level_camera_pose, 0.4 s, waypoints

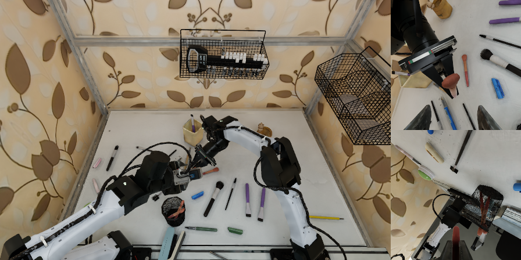R -24 728 433, -72 50 -48, 69 53 -49, 8. L -40 660 374, 59 59 55, 20 56 -81, 51. Camera 857, -1 75 66, 100 1 0
R494682358428550452569553451008 L490665344559559555520556419051

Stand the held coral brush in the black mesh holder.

R494682358428550452569553451000 L497670349559559555521555419052
